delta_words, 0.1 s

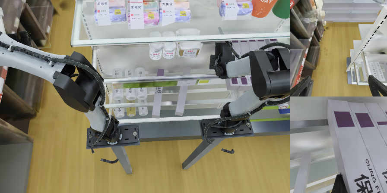R 356 836 607, 31 65 70, 95 -22 -22, 0. L -426 556 490, -7 54 84, 100 0 9, 93. Camera 1132, 0 90 44, 100 0 0

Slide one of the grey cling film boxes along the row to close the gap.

R right 20 near 2 tipaway 1 ccw 2
